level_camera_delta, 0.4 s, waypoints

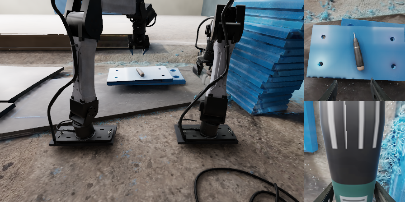R 313 343 844, -4 99 11, 99 2 17, 59. L -71 224 820, -10 84 53, 98 0 18, 51. Camera 427, 1 54 84, 100 -2 0

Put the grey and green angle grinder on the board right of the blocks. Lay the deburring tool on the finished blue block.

R500549509497501499460 L500500500500500500501
